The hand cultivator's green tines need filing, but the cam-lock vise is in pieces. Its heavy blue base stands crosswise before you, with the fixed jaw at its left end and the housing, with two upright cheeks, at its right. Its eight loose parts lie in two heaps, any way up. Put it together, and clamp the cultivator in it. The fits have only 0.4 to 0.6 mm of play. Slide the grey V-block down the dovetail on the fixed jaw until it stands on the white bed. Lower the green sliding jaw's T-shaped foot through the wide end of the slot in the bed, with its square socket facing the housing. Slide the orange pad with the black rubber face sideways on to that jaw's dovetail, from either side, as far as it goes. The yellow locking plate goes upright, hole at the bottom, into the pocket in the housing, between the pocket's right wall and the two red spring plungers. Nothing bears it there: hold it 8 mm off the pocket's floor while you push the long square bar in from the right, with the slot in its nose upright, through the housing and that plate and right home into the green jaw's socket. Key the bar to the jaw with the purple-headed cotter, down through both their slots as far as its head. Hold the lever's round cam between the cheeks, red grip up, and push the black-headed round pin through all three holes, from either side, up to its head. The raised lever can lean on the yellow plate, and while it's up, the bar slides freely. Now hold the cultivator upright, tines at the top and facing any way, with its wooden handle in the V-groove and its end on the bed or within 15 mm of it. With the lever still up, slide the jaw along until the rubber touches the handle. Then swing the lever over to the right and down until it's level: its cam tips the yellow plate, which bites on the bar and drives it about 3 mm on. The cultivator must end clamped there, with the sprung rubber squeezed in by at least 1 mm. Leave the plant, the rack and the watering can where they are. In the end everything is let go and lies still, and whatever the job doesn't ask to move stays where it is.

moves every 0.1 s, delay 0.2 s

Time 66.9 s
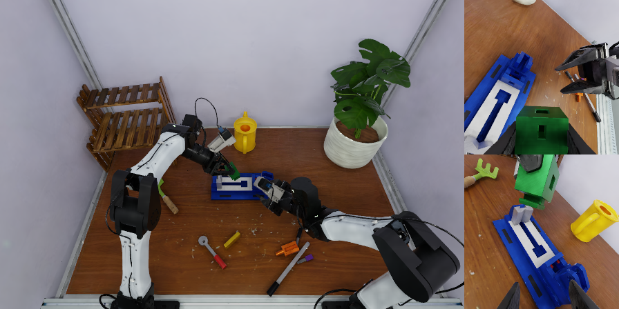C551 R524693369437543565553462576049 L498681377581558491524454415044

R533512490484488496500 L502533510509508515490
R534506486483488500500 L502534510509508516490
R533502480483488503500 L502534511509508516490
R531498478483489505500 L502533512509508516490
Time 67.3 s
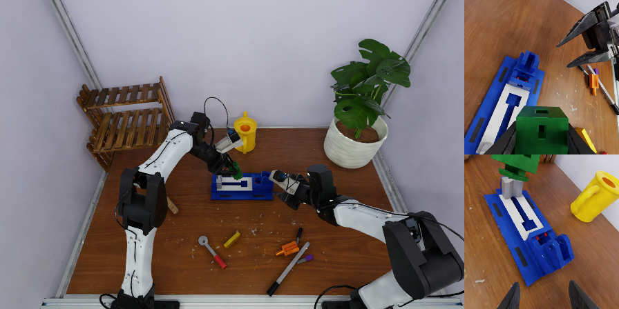C551 R537696371437554556549472583049 L501684380574566492519467408044

R527493476484490508500 L502534512510509516490
R521490475486490509500 L501534511510508516490
R517488475488491510500 L500533510509508515490
R507489478491492508500 L498529508506505513490
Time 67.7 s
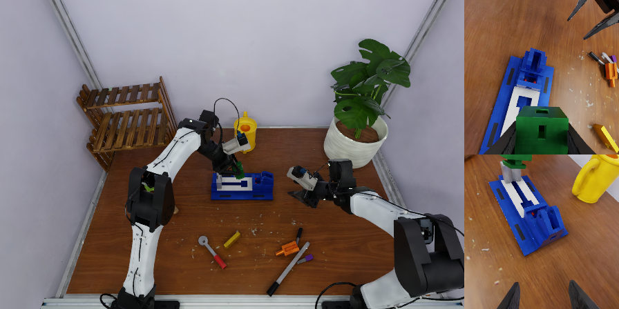C551 R549696370434558547548485586049 L503687382568573493514478403044

R502489480493493508500 L498530510507505513490
R501489483495494508500 L499531511507505514490
R502488485496495507500 L500532512508506514490
R501488489498495506500 L500532510507505513490
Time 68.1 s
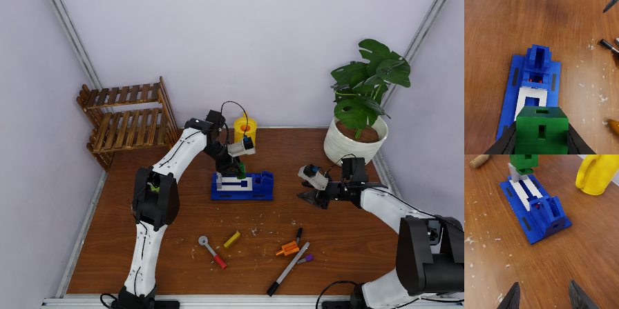C551 R554695365429558539546496589049 L505691384561579496507490401044

R497489491499495505500 L498531508505504512490
R495490492500495504500 L497530508504503511490
R495492492500496503500 L497529510504502510490
R496492493500497503500 L497528508503501509490
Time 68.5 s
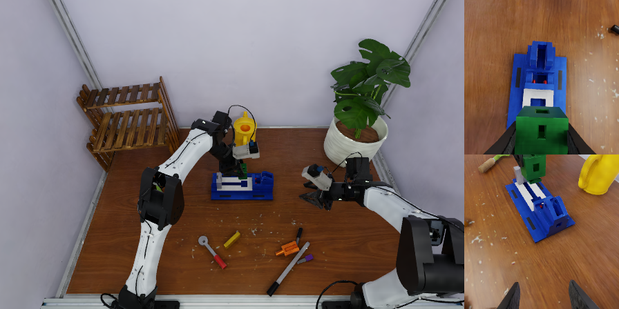C551 R555694365427557538545499589049 L507694385556583498502496400044

R496492494500497503500 L498527507502500508490
R496493495500497503500 L498524507502499506490
R498496497 L497524507501499506490
R499498498 L496524506500499506490
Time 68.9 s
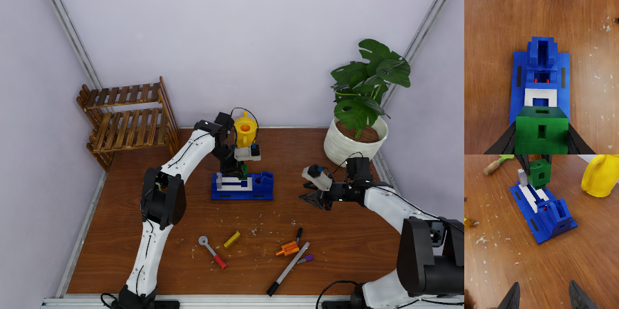C551 R554692363425556537544499590049 L507696386553585499499499400044

L495524505500499506490
L495524505499498506490
L495524505499498506490
L496522504499498505490
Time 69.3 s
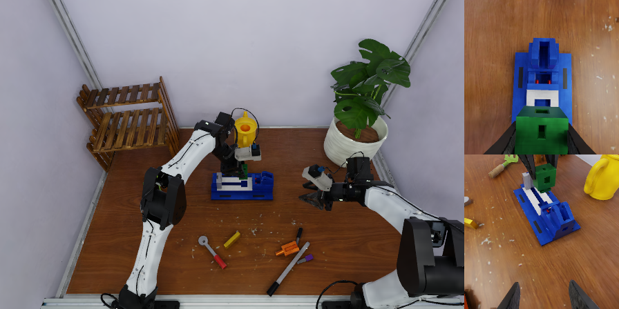C551 R554692363424555535542500591049 L508696386553585500499500400044

L497516502499499504490
L498507500
hold
L501497500
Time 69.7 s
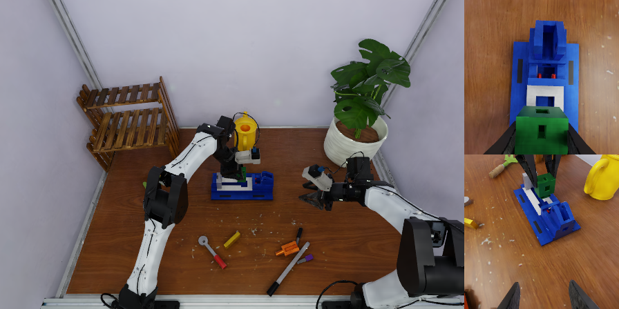C551 R554692363424555535542500591049 L506702387549587499500499400044

L501497499
L501497499
L501497499
L500497500
L500497500
L500497500
L500497500
L500497500
L501498499
L502500499
L504502498
L506504497
L505504497
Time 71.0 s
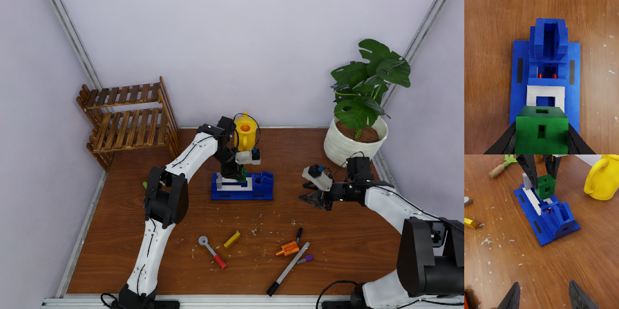C551 R554692363424554535542500591049 L507703387548587499500499400044

L505503498
L504501500
L503500501
L502499501
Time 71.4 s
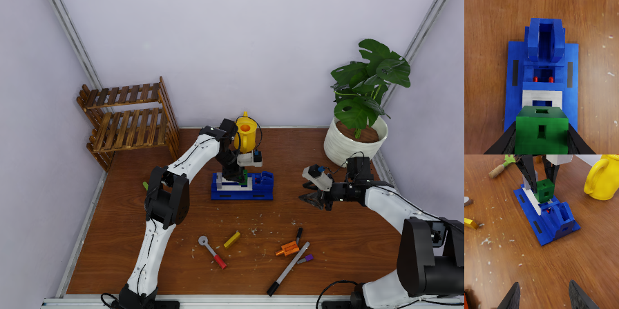C551 R554692363424554535542500591049 L508705386548588499500499400044

hold
hold
hold
L501499500
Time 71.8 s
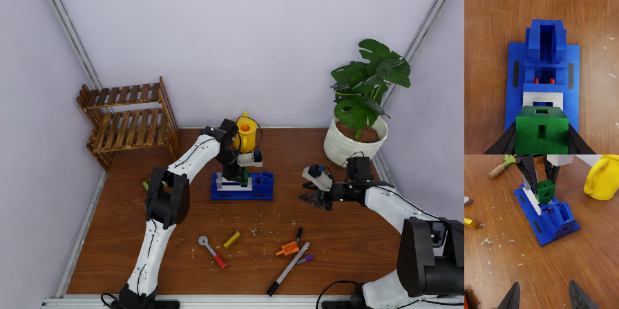C551 R554691363424554535542500591049 L508705386548587499500499400044

L501499499
L502500499
L503501499
L503500500
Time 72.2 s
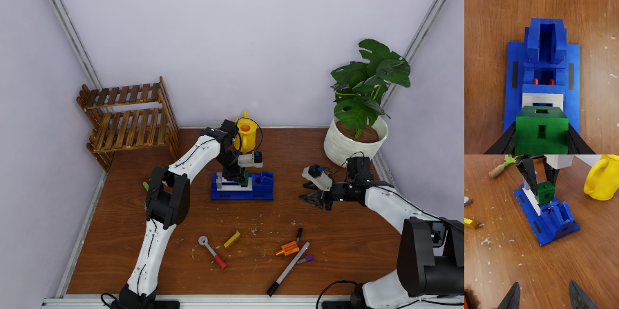C551 R554691363424554535542500591049 L508706386548587499500499400044

L503500500
L501500501
L500499501
L500500501
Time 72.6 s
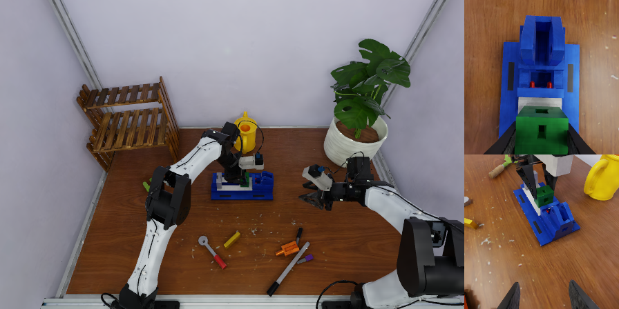C551 R554691363424554535542500591049 L509708385548587498499498400044

L500502501
L500504501
L500506501
L500508501
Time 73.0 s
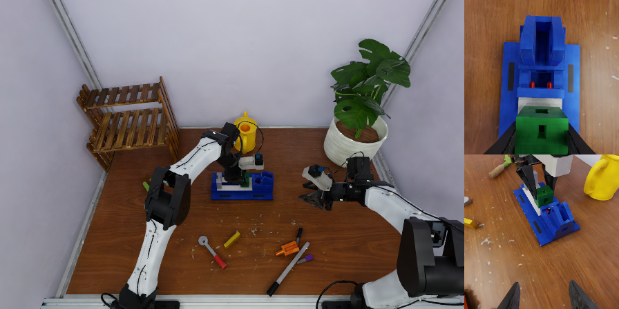C551 R554691363424554535542500591049 L509708385549587499500499400044

L500510501
L500511501
L500512501
L500511501
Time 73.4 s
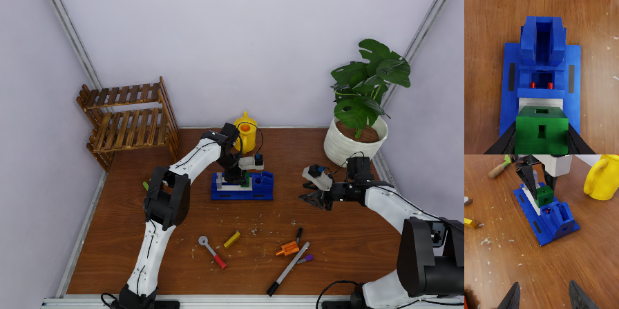C551 R554691363424555535542500591049 L509708385549587500500500400044

L500512501
L500511501
L500511501
L500511501
L500511501
L500510501
L501506500
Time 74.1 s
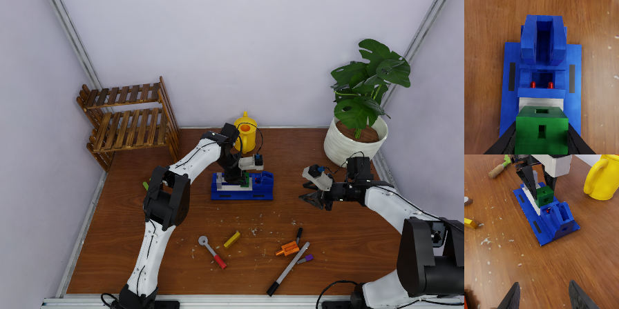C551 R554691363424555535542500591049 L509709386549587501500501400044

hold
hold
hold
R498501499499502500500 L500499499499500500514
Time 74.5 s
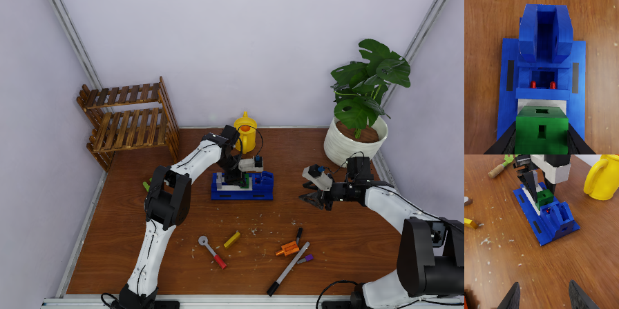C551 R554691363424555535542500591049 L509711386549587500500500400044

R495502498498504499500 L500499499499500500513
R489504494495509499500 L501499499499500500512
R484508489492513499500
R478513485488518499500
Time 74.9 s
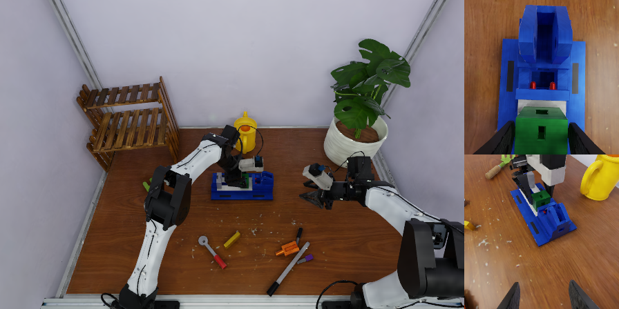C551 R554690364426555539546499589049 L510710386549587500500501400056

R478514487486522499500 L498501499
R479514490486525499500 L498501498
R481514492486528498500 L498501499
R482515493486529498495 L497497499
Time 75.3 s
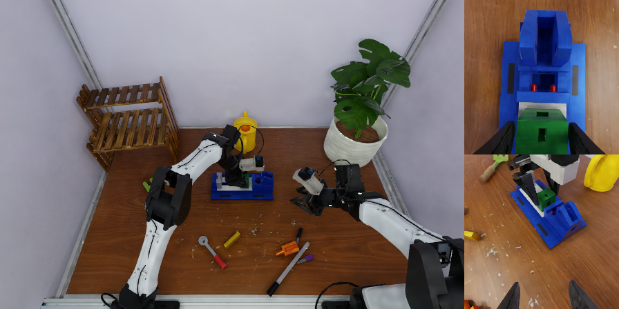C551 R546692358432559542556506583049 L510710386549587500499500400056

R483515492486530498495 L496494500
R485515492486531498493 L494486501
R486515492486532498493 L493479501
R487515492486532498493 L490474499501499499500
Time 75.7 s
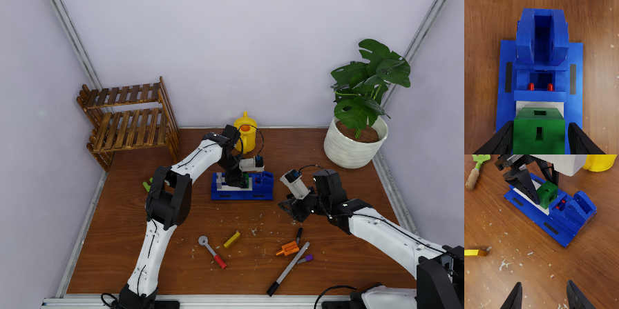C551 R537694354443567548572514568044 L510710385549587499499499400056

R487514492487532497493 L485471498
R486513493487532497495 L477471495502497497500
R486514492487531496500 L471466493504496494500
R488515490486531496500 L465466488506494490500
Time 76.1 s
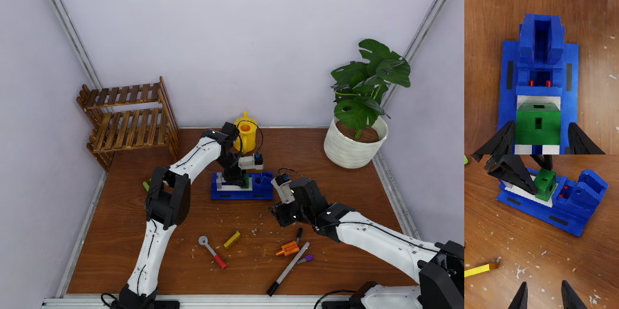C551 R529696350456573551586520546034 L508707385548587497500497400056

R489516489486531495500 L462468486507492488500
R497515492490524495500 L475475494508495490500
R499515492491522495500 L477477498509494489500
R499515491491521494500 L475479497510494488500
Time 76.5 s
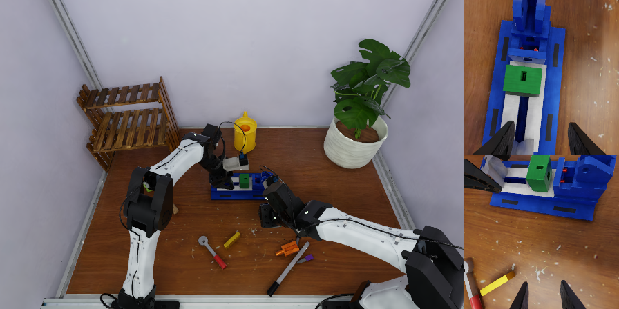C551 R521697347469580551595524521033 L496702379553585500508495400056

R495513491492519494500 L472482490508493488500
R493513489492518494500 L468477492509492487500
R495514489492519494500 L467475494511491486500
R495515489492519494500 L467477491510492486500
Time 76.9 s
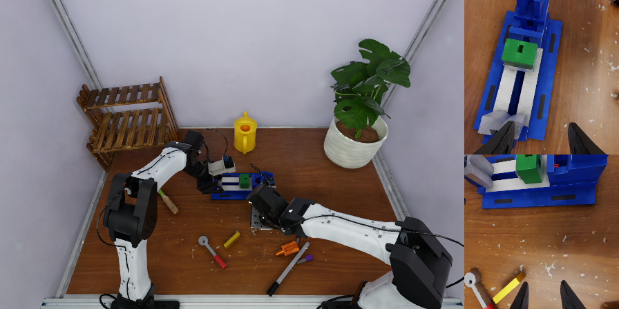C551 R517699345478585548597524502033 L486701375560580505515495401056

R495515488491519493500 L466479488510492486500
R496515487491519493500 L466479489510492486500
R496514487491519493500 L466480487510492487500
R495516484490520492500 L465480486510492487500
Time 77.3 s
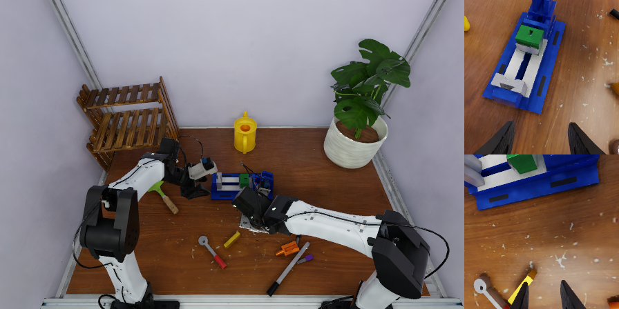C551 R511700342487589543596523482033 L472697370569570517528496404056

R493517483489522491500 L465480485511493487500
R498516485492517491500 L476483488510496490500
R498517483491519491500 L484485491509498493500
R498517481489521490500 L490486492509499494500
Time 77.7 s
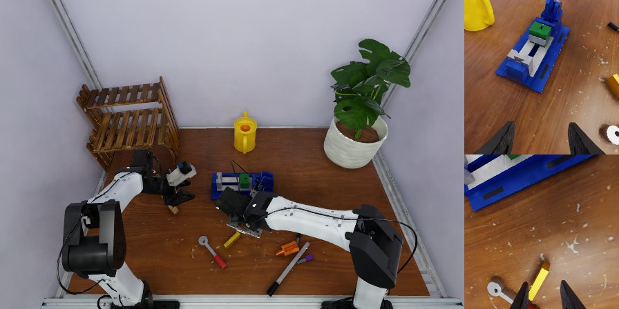C551 R504701340493593537592520466033 L461695366574562527538495408056

R492517481488522491500 L494489493507500496500
R494518479487520491500 L496490495507500498500
R501518477488517490500 L499491498506501499500
R508515481490512490500 L500492498506501500500
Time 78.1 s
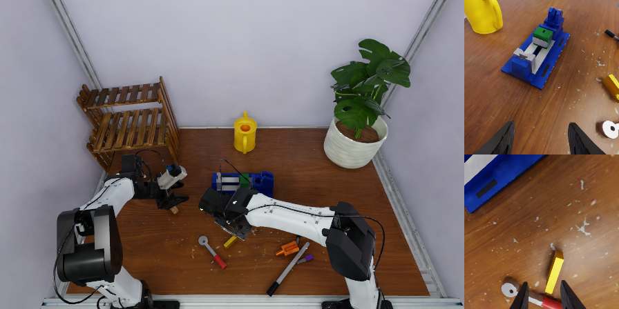C551 R497703337501596529582516446033 L457693364576557531540495409056

R509515482492510490500 L500493498505501500500
R508515483492509490500 L499493498505501500500
R505515484492508491500 L499494498505501500500
R504516484492507491500 L499496499503500500500
